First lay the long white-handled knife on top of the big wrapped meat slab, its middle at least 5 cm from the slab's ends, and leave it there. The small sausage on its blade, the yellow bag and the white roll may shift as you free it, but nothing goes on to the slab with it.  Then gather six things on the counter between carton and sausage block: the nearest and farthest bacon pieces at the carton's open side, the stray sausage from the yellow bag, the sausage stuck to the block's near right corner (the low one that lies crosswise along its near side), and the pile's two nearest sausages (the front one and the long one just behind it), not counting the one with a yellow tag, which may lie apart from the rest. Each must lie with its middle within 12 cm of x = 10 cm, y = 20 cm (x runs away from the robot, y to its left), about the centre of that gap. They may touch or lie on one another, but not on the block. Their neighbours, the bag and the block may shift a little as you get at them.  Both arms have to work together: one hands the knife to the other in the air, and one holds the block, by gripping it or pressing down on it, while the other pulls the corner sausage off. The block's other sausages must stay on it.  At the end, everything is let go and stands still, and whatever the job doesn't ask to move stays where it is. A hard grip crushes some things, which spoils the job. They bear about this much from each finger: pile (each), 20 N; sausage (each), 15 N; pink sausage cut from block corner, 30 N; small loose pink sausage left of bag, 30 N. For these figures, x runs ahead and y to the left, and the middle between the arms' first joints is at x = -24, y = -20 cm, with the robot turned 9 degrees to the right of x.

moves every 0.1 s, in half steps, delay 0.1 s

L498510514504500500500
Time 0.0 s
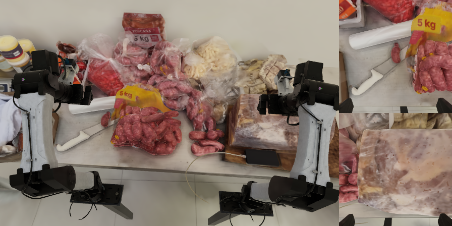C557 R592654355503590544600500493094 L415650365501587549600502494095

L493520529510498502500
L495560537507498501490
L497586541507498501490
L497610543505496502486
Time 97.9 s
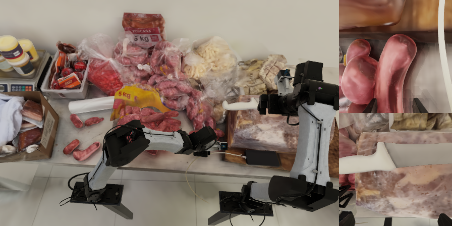C557 R593654355503590544600500493094 L545722351552577537495546412041

L495508504501500502495
L495508502501500502495
L495508498499500503495
L495510498499500503495
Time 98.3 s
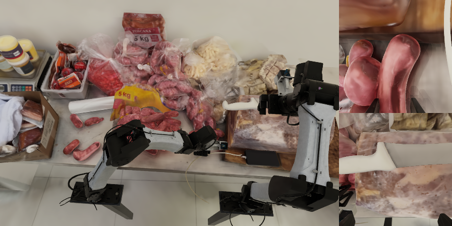C557 R593654355503590544600500493094 L546722352552576538495548412033

L494510496499500503495
L493510494497500503495
L493510494497500503495
L494510492497500503495
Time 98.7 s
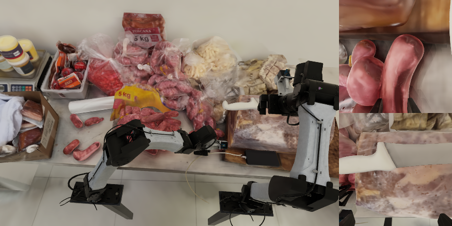C557 R593654355503590544600500493094 L546722352552576539496548412028

L494512492497500503495
L493512490497500503495
L492510493497500503495
L492512493497500503508
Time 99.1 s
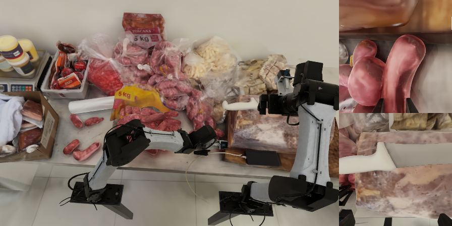C557 R593654355503590544600500493094 L546722353553575539496548413024

L490512493
L490512493495500504508
L489512496495500504500
L490512492496500506500
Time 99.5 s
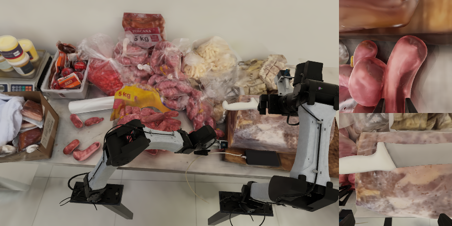C557 R593654355503590544600500493094 L546722353553575539496548413024

L491510484496500506500
L492508477
L491506471
L492506468
L491504465495502504500
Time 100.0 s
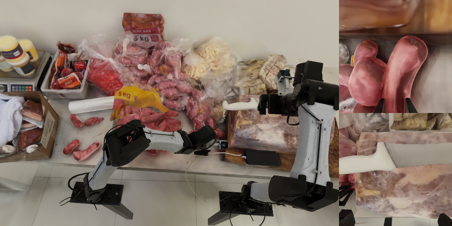C557 R593654355503590544600500493094 L546722352552574541498549413023

L491504465495504504523
L491504467494504505523
L492500473494504505513
L493494484495502504500
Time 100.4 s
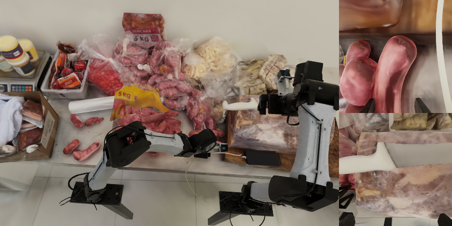C557 R593654355503590544600500493094 L546723350552575540497549413046

L493494484495502504500
L493494484495502504500
L493494484495502504500
L493496485
L498498490
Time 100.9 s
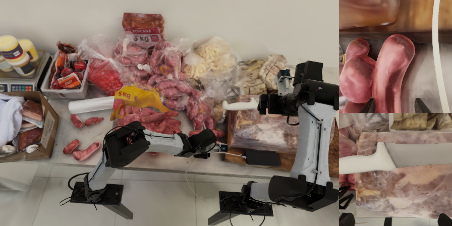C557 R593654355503590544600500493094 L545723349551577539496548412046

L501498493
L503496497
L505496498
L505496498
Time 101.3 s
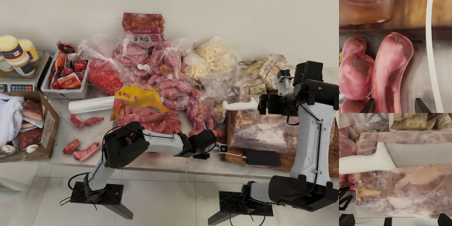C557 R593654355503590544600500493094 L544723348550577539495547412046

L505496498
L506496499
L505496498
L506496499
L506496499
L506496499
L497498488478498501500
L487498475458494504500
L486490493440486503500
L484484518432480500500
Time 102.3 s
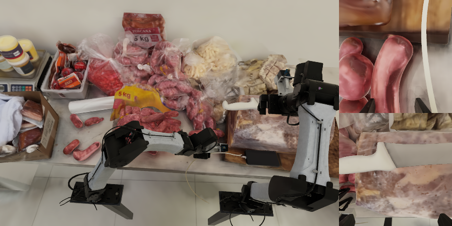C557 R593654355503590544600500493094 L544721345549584524496529404046

L488484536443478500500
L494488560461476496500
L501492555482482495500
L507492545495488494500
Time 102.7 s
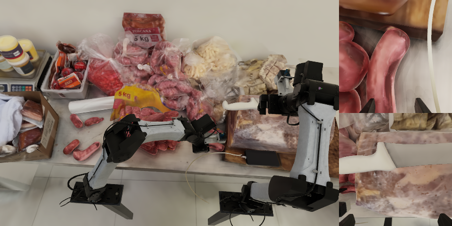C557 R593654355503590544600500493094 L541720347546589506503505400046

L511494539506490493500
L514494540510492493500
L515494544512492492500
L513494544512492492500
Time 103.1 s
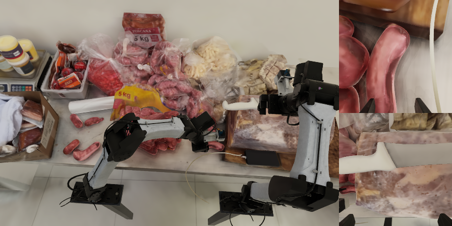C557 R593654355503590544600500493094 L541720346546589504504502400046

L514494542512492492500
L513494538511494495500
L511492530511496495500
L511486519509498496500
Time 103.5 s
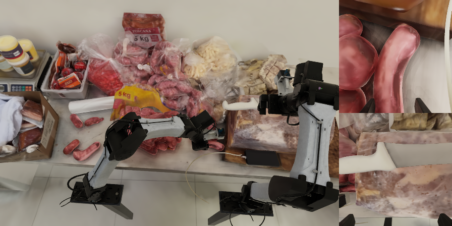C557 R593654355503590544600500493094 L541722350546589507507504400046

L511480510508500494500
L510482507506500495500
L508484503
L504486500
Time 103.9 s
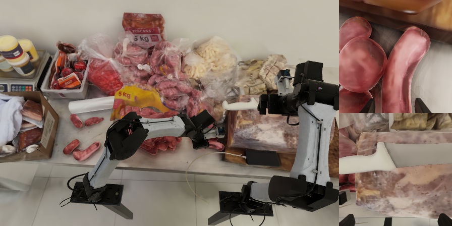C557 R593654355503590544600500493094 L542721352547588509508506401046

L504486498
L503488497
L503488497
L501488497
L502488499
L500490500
L500490500
L500492500
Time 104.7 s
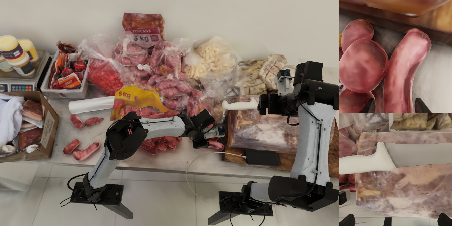C557 R593654355503590544600500493094 L542720352548587510508507401046

hold
hold
L499504498
L499504498
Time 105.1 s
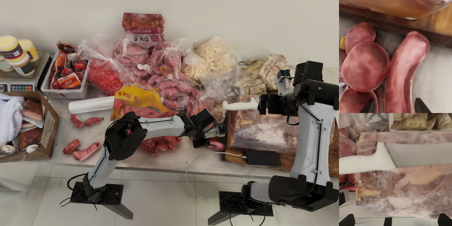C557 R593654355503590544600500493094 L543719352548587510508507401046

L499504498
hold
L499504498
L499504498
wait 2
L501504497
L502506495499500498500
L502516495
L501526493
L497540493
L493552490
L493550490497500503500
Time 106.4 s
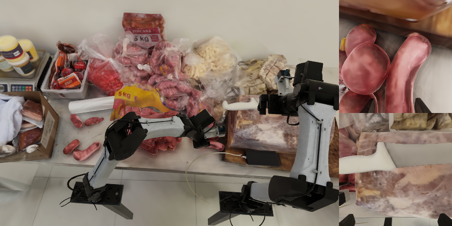C557 R593654355503590544600500493094 L543721352549586511508508401046

L493544490
L496540491
L493542490496500506500
L492542488494500507500
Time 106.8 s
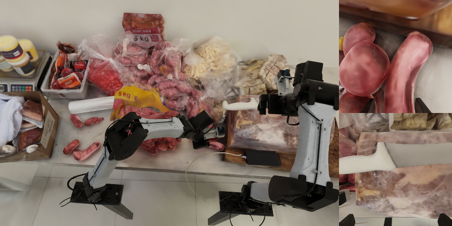C557 R593654355503590544600500493094 L543721353550586512508509401046

L491542489494500507500
L491542489494500507500
L491538489496500506500
L493530490496500506495
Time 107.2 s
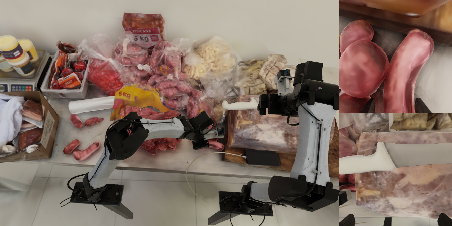C557 R593654355503590544600500493094 L542724352549587511508508401046

L498514495497500503495
L500504500498500501495
L499498503500498500495
L499498503500498500495
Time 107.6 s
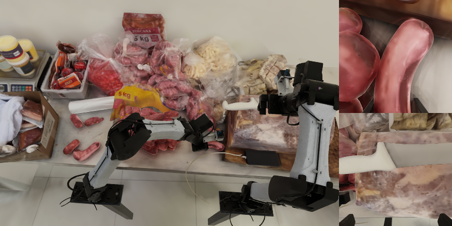C557 R593654355503590544600500493094 L542726351548587510507507401039

L499498503500498500495
L499498503500500500495
L499498503500500500495
L499498503500500500495
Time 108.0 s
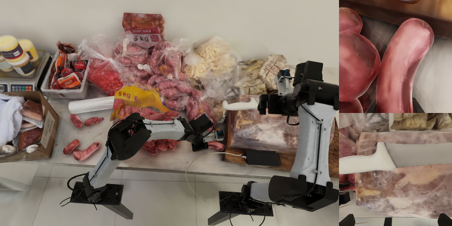C557 R593654355503590544600500493094 L542726351548587510508507401035

L501498502500500500495
L500498500500500500508
L493490494498500501500
L485480487497500503500
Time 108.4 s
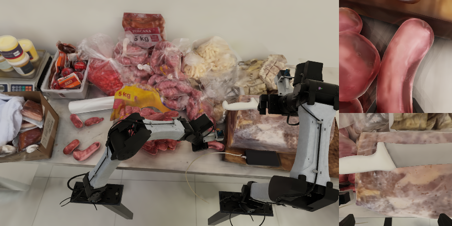C557 R593654355503590544600500493094 L542726351548587510508507401034

L475452478493504503500
L464426470491506504500
L452378476488506499500
L451334485492508486500
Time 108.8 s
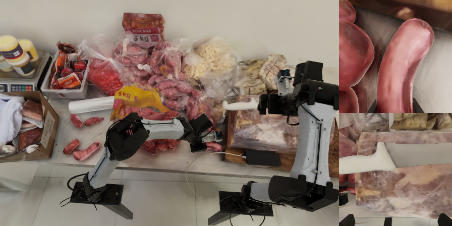C557 R593654355503590544600500493094 L537720347544590504506502400034

L461328500495506480500
L467344510499504478500
L482400504500506485500
L494440496500506489500
